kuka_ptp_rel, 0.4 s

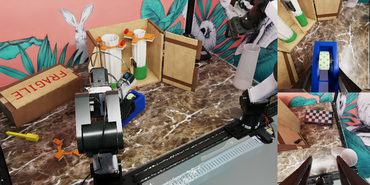R joints -23 57 74 -71 -8 -10, 223 -372 273, 59 -11 -80, -18 -98 0, 63. L joints -23 66 33 -18 30 35, 234 109 106, 31 -68 -66, -92 -38 -4, 56. Camera -474 480 797, 67 -40 -62, -51 -86 0

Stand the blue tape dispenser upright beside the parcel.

R: GRIP(63.5)
L: PTP_REL {A1 0.11, A2 1.32, A3 -1.78, A4 2.22, A5 0.38, A6 0.15}
L: GRIP(41.1)
